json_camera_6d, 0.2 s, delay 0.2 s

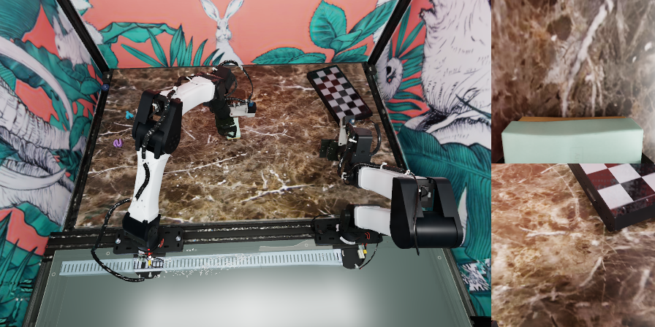R 316 -74 923, 3 -43 90, 100 2 -3, 95. L -51 -137 995, 28 41 87, 12 88 -45, 80. Camera 844, 1 -47 -88
{"right": {"position": [0.316, -0.074, 0.923], "rotation": [0.002, -0.905, -0.426, 0.999, 0.016, -0.029], "gripper": 0.095}, "left": {"position": [-0.051, -0.137, 0.995], "rotation": [0.952, -0.233, -0.198, 0.122, 0.884, -0.452], "gripper": 0.080}}

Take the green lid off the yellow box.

{"right": {"position": [0.316, -0.074, 0.923], "rotation": [0.002, -0.905, -0.426, 0.999, 0.016, -0.029], "gripper": 0.095}, "left": {"position": [-0.015, -0.095, 0.972], "rotation": [0.929, 0.043, -0.367, -0.225, 0.854, -0.468], "gripper": 0.078}}
